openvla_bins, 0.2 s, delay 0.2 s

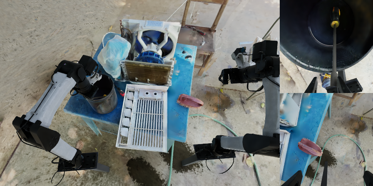R 429 -72 697, -1 4 100, 100 -6 1, 95. L -261 10 768, -8 38 92, 88 46 -12, 32. Camera 882, -3 -51 -86

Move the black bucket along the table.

128 128 128 128 128 128 255 128 125 121 135 129 111 87
